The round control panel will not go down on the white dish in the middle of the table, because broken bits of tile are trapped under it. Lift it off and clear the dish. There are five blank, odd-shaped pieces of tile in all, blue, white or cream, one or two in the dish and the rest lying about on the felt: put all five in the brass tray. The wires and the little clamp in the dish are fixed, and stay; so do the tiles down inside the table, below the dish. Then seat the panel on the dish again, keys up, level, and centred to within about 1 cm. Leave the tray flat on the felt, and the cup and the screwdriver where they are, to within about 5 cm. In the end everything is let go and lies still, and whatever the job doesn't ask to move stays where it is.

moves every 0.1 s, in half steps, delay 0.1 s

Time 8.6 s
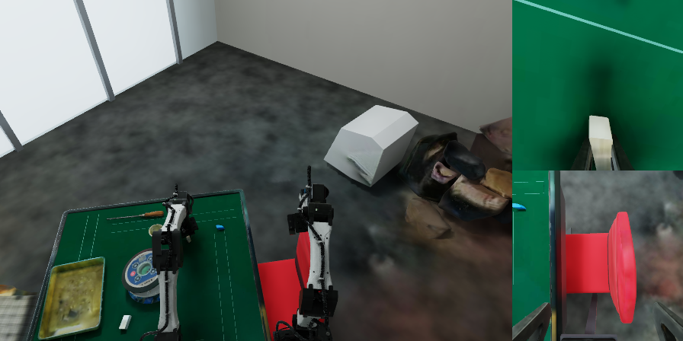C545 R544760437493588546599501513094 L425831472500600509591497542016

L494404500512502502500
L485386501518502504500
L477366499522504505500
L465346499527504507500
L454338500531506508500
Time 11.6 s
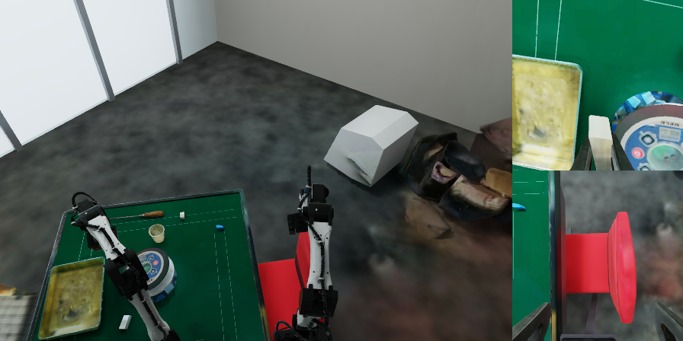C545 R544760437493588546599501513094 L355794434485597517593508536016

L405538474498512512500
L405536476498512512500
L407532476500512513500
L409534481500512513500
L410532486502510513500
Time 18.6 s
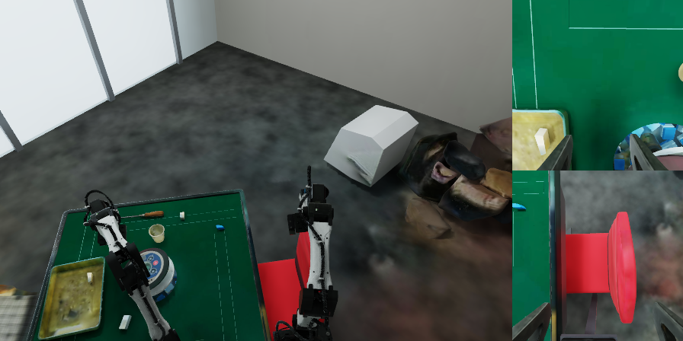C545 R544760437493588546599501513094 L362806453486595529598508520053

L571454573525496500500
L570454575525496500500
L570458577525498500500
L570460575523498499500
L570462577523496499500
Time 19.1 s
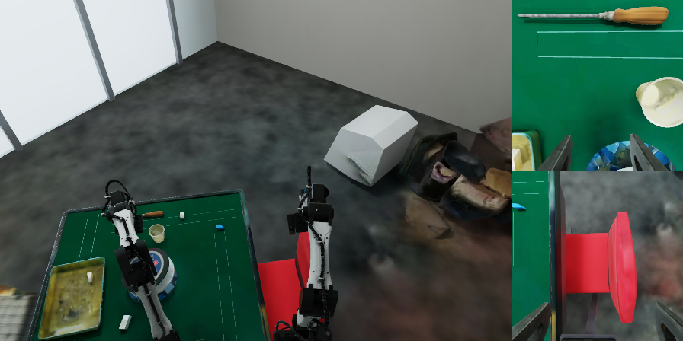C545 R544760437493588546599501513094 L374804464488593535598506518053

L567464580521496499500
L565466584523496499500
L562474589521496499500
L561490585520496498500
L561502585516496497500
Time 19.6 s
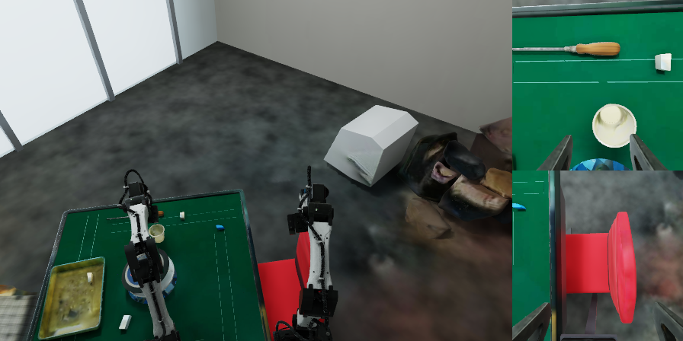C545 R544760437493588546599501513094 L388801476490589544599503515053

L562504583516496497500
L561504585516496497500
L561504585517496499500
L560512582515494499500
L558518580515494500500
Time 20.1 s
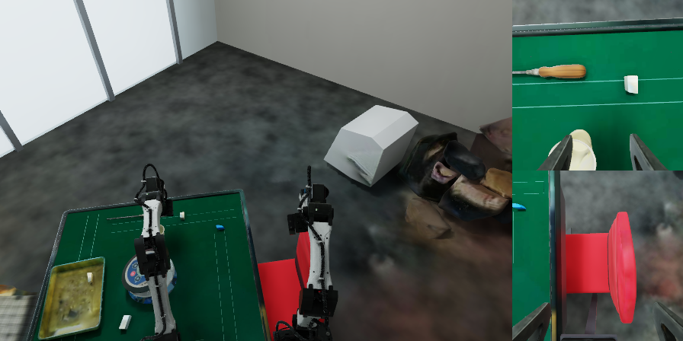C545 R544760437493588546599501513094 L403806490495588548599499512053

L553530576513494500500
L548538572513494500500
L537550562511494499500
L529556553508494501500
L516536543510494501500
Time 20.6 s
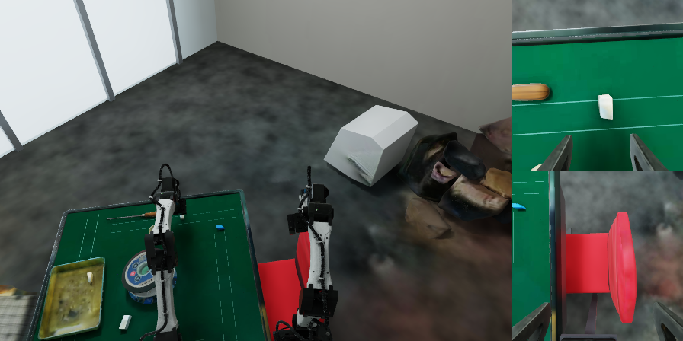C545 R544760437493588546599501513094 L412816498497588548599497510053

L509532537510494503500
L506526533510494503500
L505534529508494502500
L506540521504494501500
L507542517504494501500
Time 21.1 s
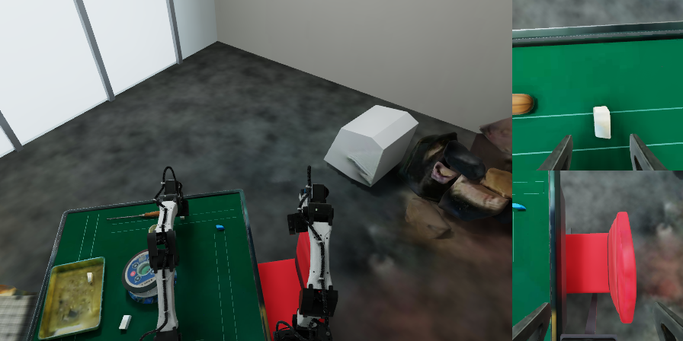C545 R544760437493588546599501513094 L413822502497587550599497510053

L506540513504494501500
L506538513504494501500
L508534513504494501500
L508528515504494501500
L508532513504494501500
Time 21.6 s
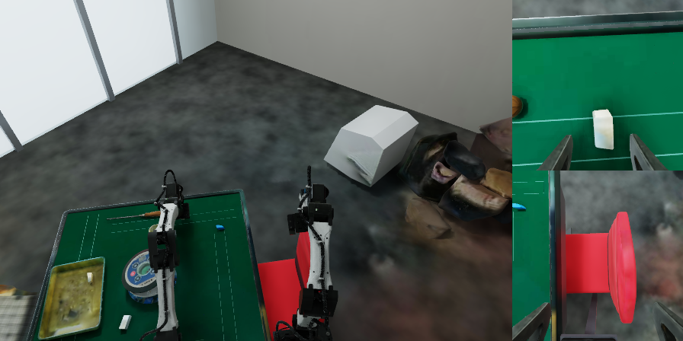C545 R544760437493588546599501513094 L413827502497587550599497511053

L507536511
L508536509
L507528511
L507522511
L507520511
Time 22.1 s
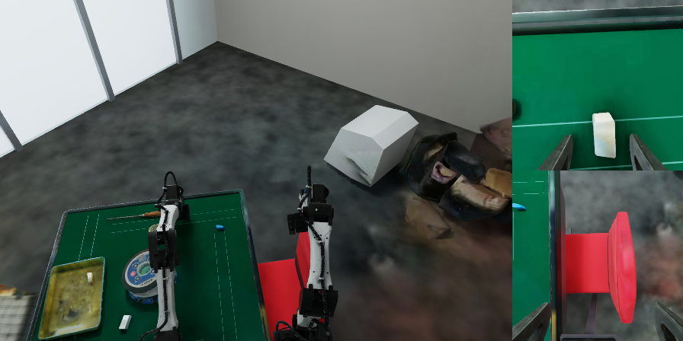C545 R544760437493588546599501513094 L413829502497586550599497511053

L508520509
L508520509
L508520509
L508520507
L508520509
L508520509
L508520509
L508518509
L508518509
L506516506
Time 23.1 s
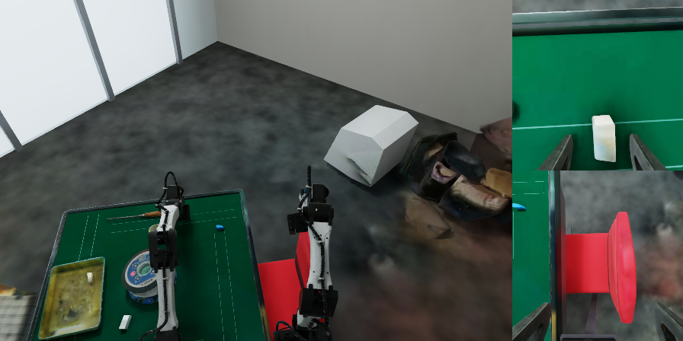C545 R544760437493588546599501513094 L413830502497586550599497511053

L504510506
L502508507
L503508505
L503508505
L503510505
L503510505
L503508505
L503508505
L503510505
L503510505
L503510505
L503508505
L503510505501496503460
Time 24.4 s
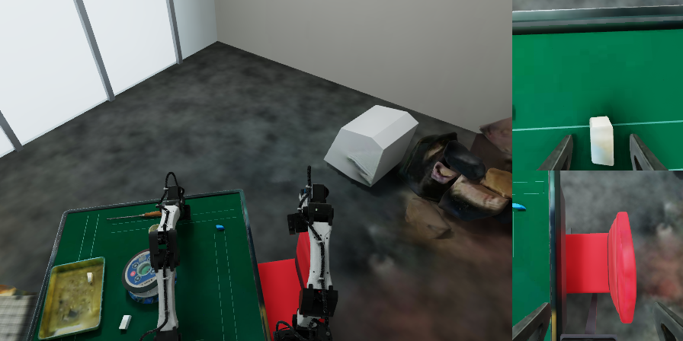C545 R544760437493588546599501513094 L414830503497586550599497512053

L503508503499498502460
L503508503499498502466
L503508503500498500481
L503508503500498500482
L503508503500498500482
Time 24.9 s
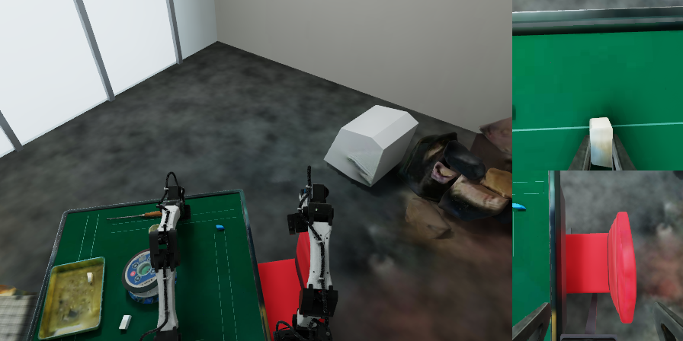C545 R544760437493588546599501513094 L414831503496586551599497512019

L503488503
L503468503
L500438500502496501490
L497410497502492501490
L491392489503490499490
L485378481503486499490
L477374467501486498490
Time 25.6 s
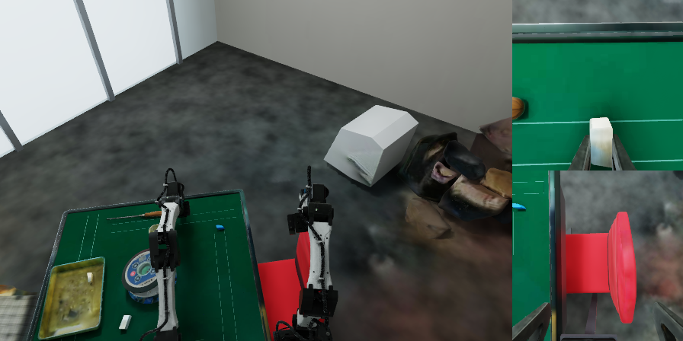C545 R544760437493588546599501513094 L413825503495587550599497515019

L470364457501484498490
L462352450505484497490
L463364459509486499490
L455358456511484499490
L455364450508484501490
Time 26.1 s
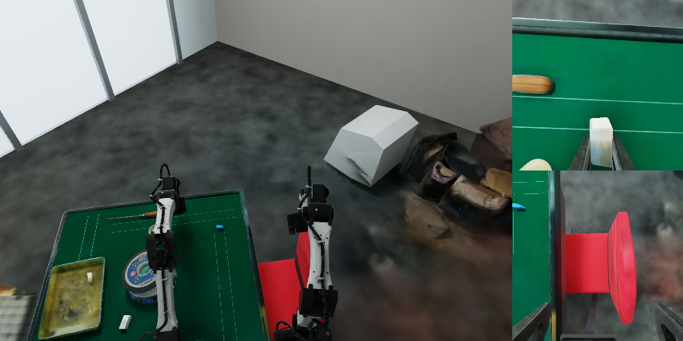C545 R544760437493588546599501513094 L409812497493588546597495523019

L454370441504484499490
L448368433504484499490
L443364429506484500490
L441368422506484500490
L442378418506484500490
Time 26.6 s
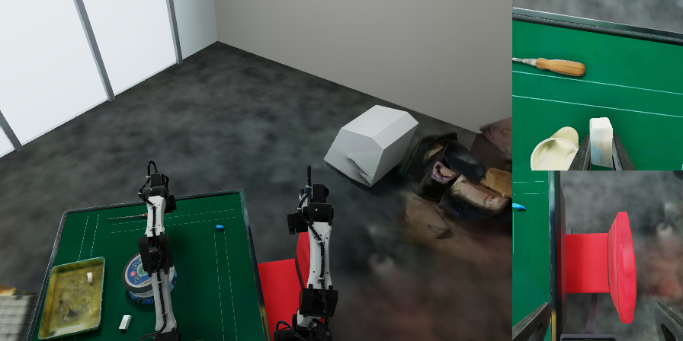C545 R544760437493588546599501513094 L401803489491590543595495530019

L442400412503484499490
L446426405499486497490
L447446403496486494490
L447454403496488494490
L448452408497488495490
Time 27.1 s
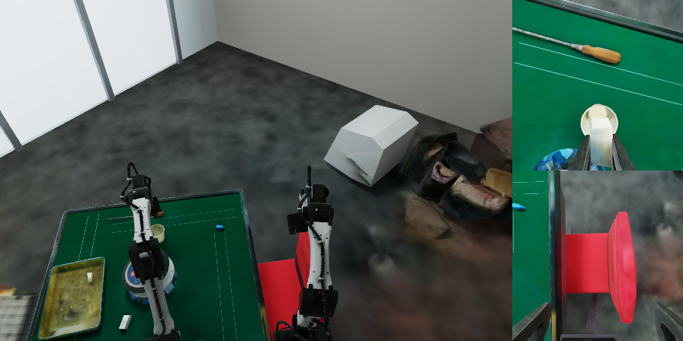C545 R544760437493588546599501513094 L388794476487591539591495541019

L452448409497490497490
L455446410499492497490
L459448411499494497490
L460452407497496497490
L460452409497496495490
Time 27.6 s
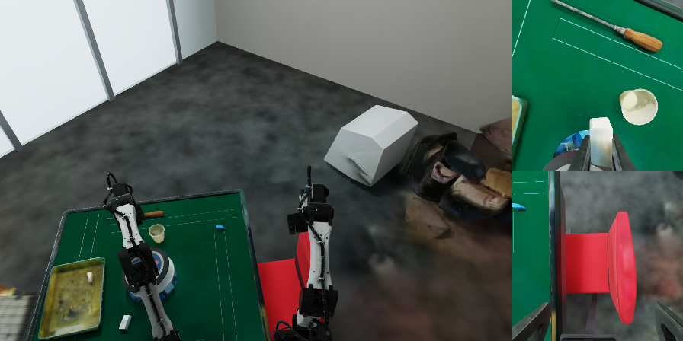C545 R544760437493588546599501513094 L375794461484593533585496552019

L460456407497496495490
L463458406496494494490
L465462407495496496490
L466464409495496496490
L469472408496496494490
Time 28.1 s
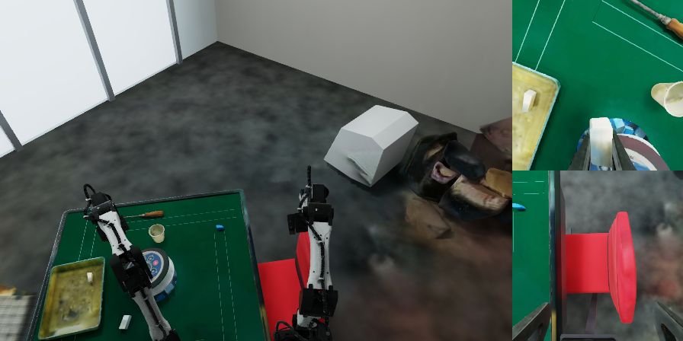C545 R544760437493588546599501513094 L362794447483595526580497560019

L471476409494496494490
L472482411494496494490
L473484414494496494490
L474490416494496494490
L473494416492494493490
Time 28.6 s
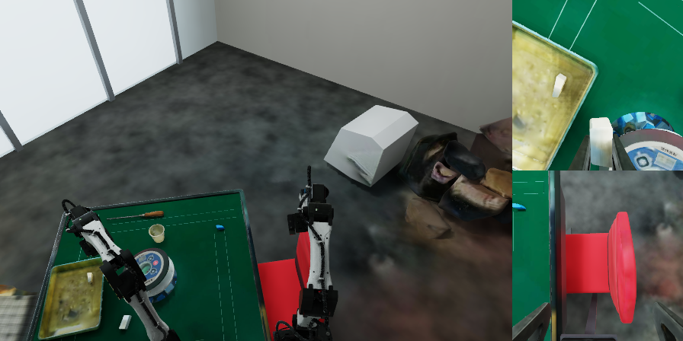C545 R544760437493588546599501513094 L351797432484597519575499567019

L472498417492494491490
L471504419490494491490
L471516419489494490490
L473528422487496487490
L476546425484496484490
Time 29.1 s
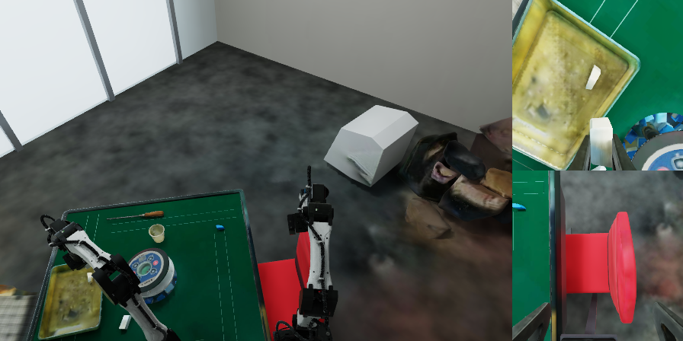C545 R544760437493588546599501513094 L340799419484598515568500573019

L477558428483494482490
L486570439483494482490
L492572447485494482490
L501552463487498487490
L502546475492502491490
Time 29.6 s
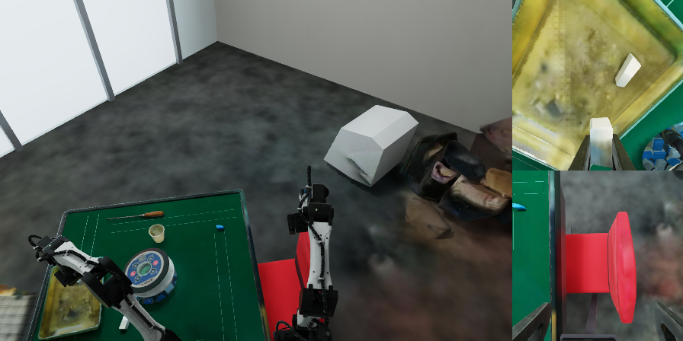C545 R544760437493588546599501513094 L334811408492600506563500578019

L501540484495502496490
L500542485495504496490
L499534485495504496490
L498528487
L499524485
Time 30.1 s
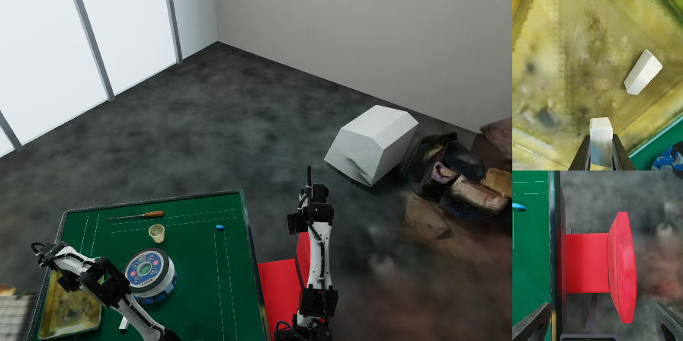C545 R544760437493588546599501513094 L334820407495600504563500578018

L503522484
L503522484
L503518484
L502516486
L502518486
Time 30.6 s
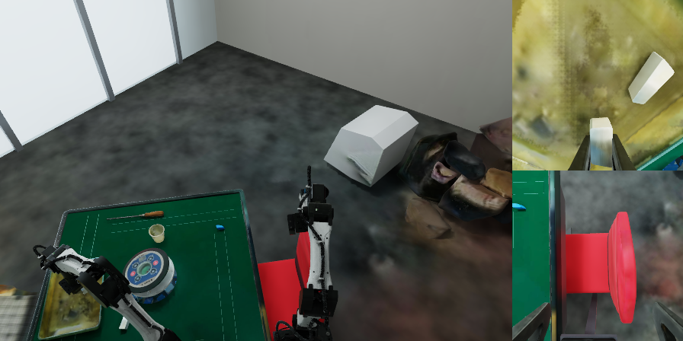C545 R544760437493588546599501513094 L334824407495600504563500578018

L503518484
L505514485497502497518
L506508483497502497518
L505502485497502497516
L505500485
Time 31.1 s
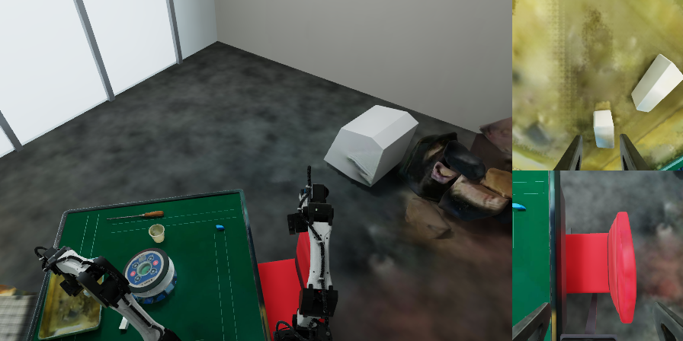C545 R544760437493588546599501513094 L334826407494600504563500578035

L505500485
L506500483
L506500483497502497500
L507500483497502497500
L507500483495502496500
L507498483496502494500
L507498485495502496500
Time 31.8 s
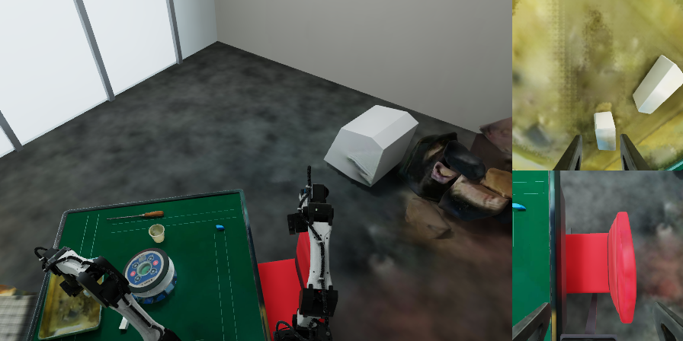C545 R544760437493588546599501513094 L334827407494600504563500578035

L507498485497502497500
L507498485
L507498485496502494500
L507498485496502494500
L507498485496502494500
L507496485
L504494487
L504494487
L506494487
L506494489
L506494489
L506494489
L506494489
L506494489
L506494489
L505494491
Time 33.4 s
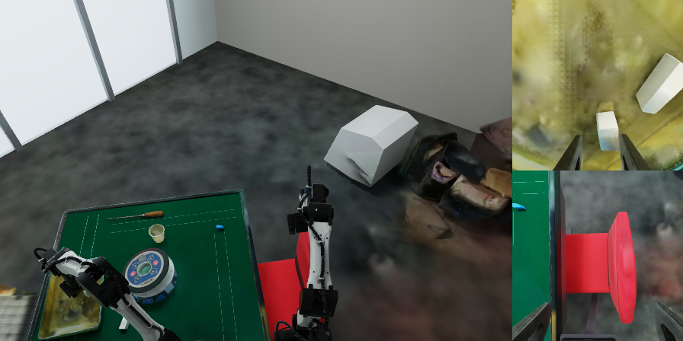C545 R544760437493588546599501513094 L334827406495600504563500578035

L503494497
L503494499
L500494500
L500494500
L500474500501500503500
L502454501503500505500
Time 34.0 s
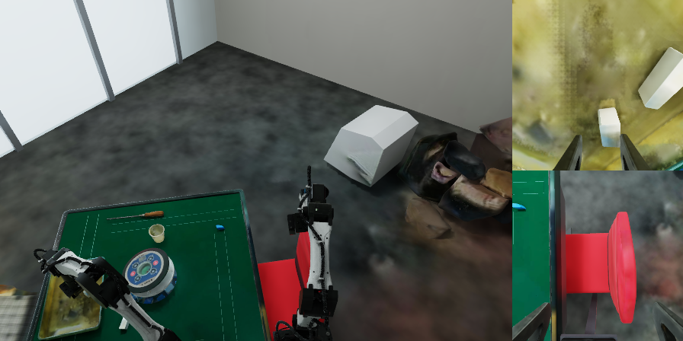C545 R544760437493588546599501513094 L334827405496600503563500577035

L505426504506500508500
L508400507508498513500
L522382517512494514500
L533368527517490518500
L548374539518488516500
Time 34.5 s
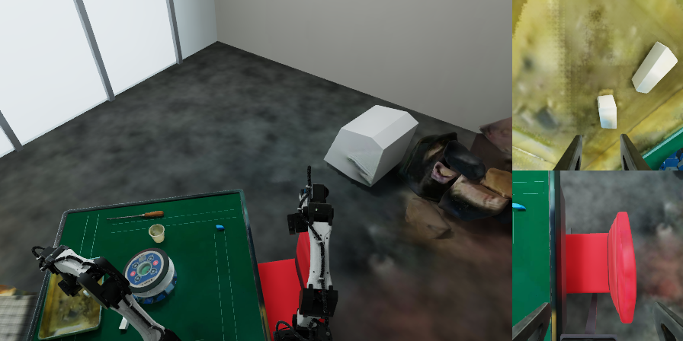C545 R544760437493588546599501513094 L336818405493600505562500578035

L564390548519486512500
L578414552519484506500
L585430550519482500500
L588440545518480497500
L591442544518480495500
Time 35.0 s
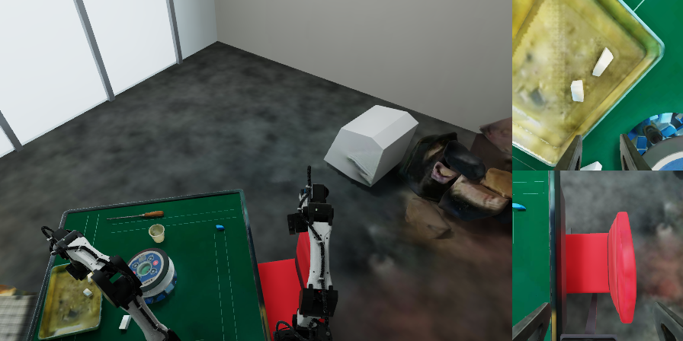C545 R544760437493588546599501513094 L345804414486598511559499581035

L592442546521480494508
L592440546523480495508
L594442549523480493505
L594446547521482492500
L596452548522482490500
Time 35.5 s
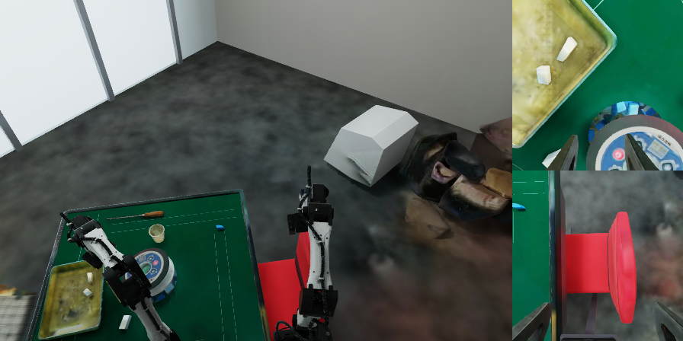C545 R544760437493588546599501513094 L359797424486598517553492585043

L597458546521482488500
L597462546521480488500
L597466546521480486500
L597470546519480485500
L597472546519480485500
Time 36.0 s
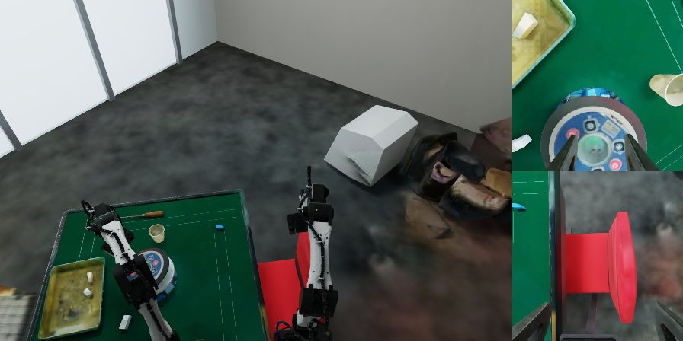C545 R544760437493588546599501513094 L377793435491597523546484587043

L594474547519480485500
L594474549519480485500
L590472552521480486500
L589472556521480486500
L586472559523480486500
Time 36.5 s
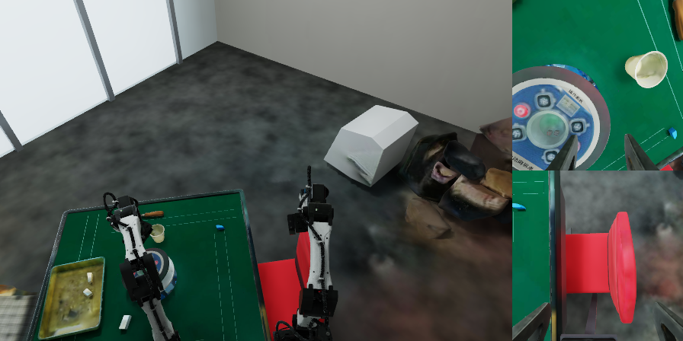C545 R544760437493588546599501513094 L393794443496597525538479590043

L585472561523480486500
L584472565523480486500
L584474567522480484500
L582476572522480484500
L581480576520480483500
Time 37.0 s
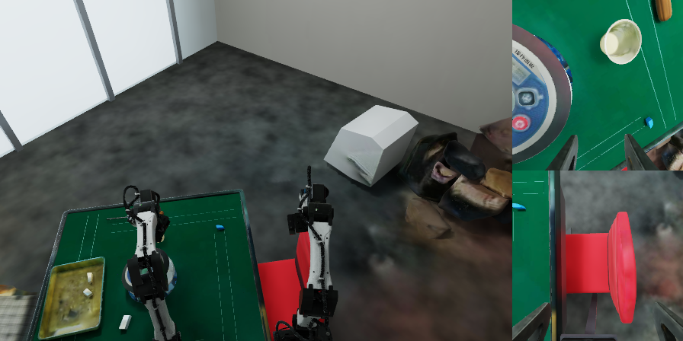C545 R544760437493588546599501513094 L408793451499596529531473591043

L583488575518480483500
L586490574516480484500
L584494571516480484500
L584498571516480484500
L581504568513480485500
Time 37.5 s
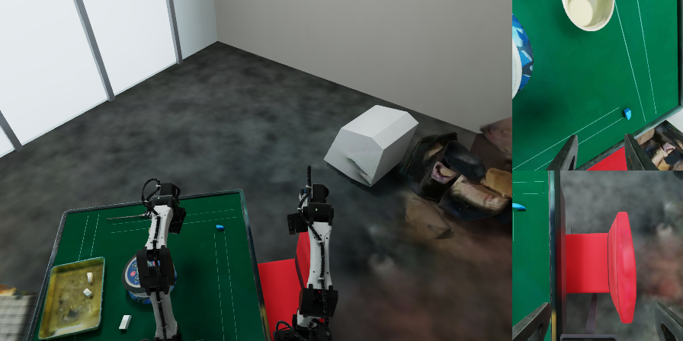C545 R544760437493588546599501513094 L424794461503595532522468592043

L579508569511480485500
L577512569511480487500
L577514567510480489500
L576516564508480488500
L576516564509480490500
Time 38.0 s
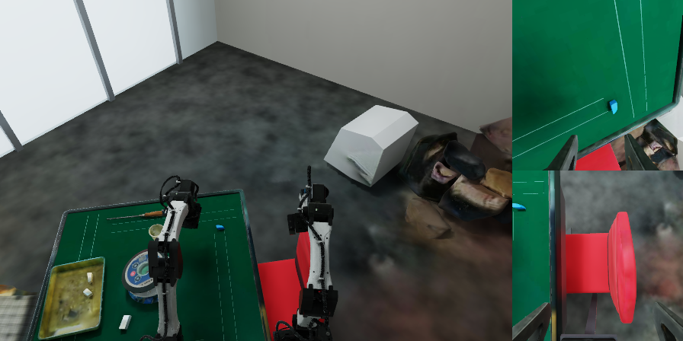C545 R544760437493588546599501513094 L440801472508595531512468594043

L574520564507478492500
L573522559507478492500
L570530556504478493500
L565542546500478494500
L554556536495480496500
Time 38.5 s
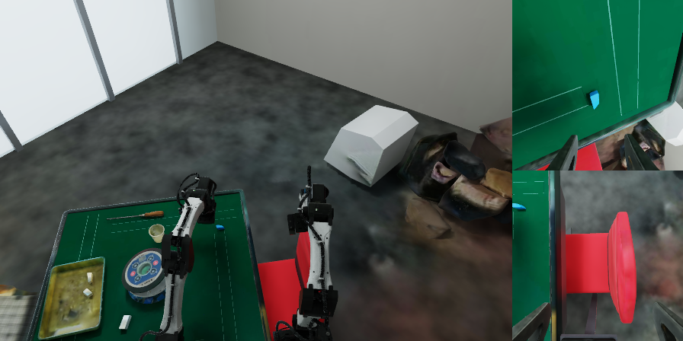C545 R544760437493588546599501513094 L453808482509594533504467594043

L541566524490482497500
L525548508492486499500
L514542502491488501500
L510534501495492503500
L511536504496494501500
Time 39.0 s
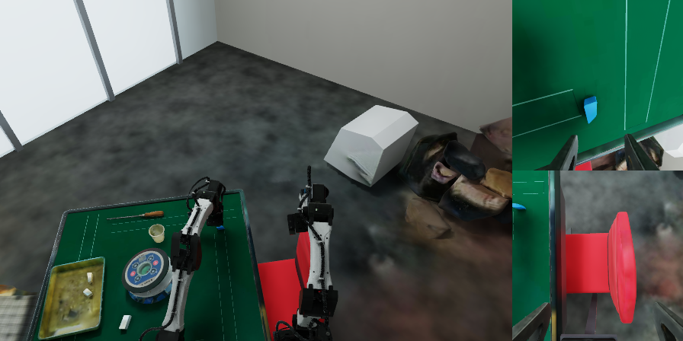C545 R544760437493588546599501513094 L458820486508596528497472596043

L513530500497494501500
L515530500
L512528502
L513532500
L511528504
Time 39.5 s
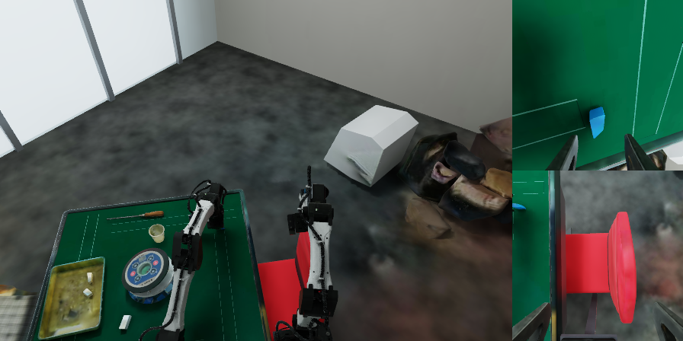C545 R544760437493588546599501513094 L458825486507597525496476597043

L513520506
L512516508504496499500
L513518506
L513518506
L511518504
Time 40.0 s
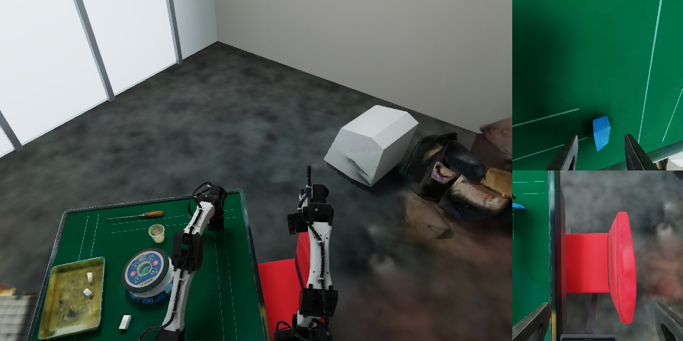C545 R544760437493588546599501513094 L458828486507597525496476597043

L511516504
L512514502
L510514501
L510514501
L510512501
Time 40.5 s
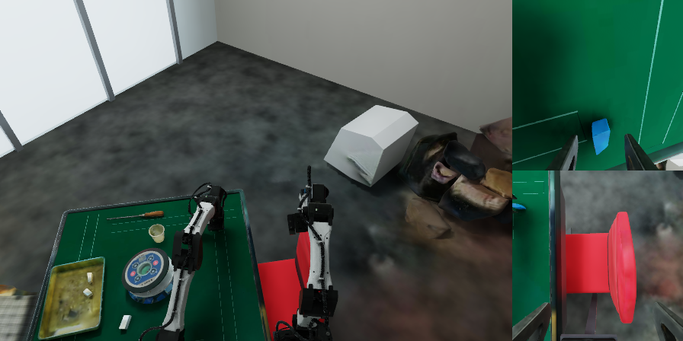C545 R544760437493588546599501513094 L458829486507597525496475597043

L512510502
L510510501
L510510501
L512510502
L512510502
L512510502
L510510501
L512510502
L510510501
L506510500
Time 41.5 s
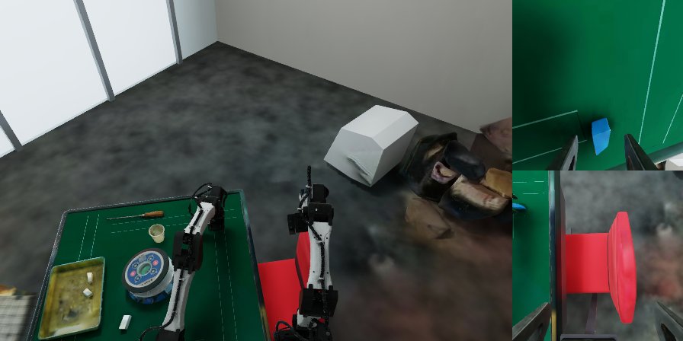C545 R544760437493588546599501513094 L459829486507596525496475597043

L506510500
L506510500
L504510499
L506510500
L506510500
L506508500
L506510500
L506508500
L504508499
L504506499
L502508501
L502506501
L503506499
L504510501502500501495
L504514501502500501495
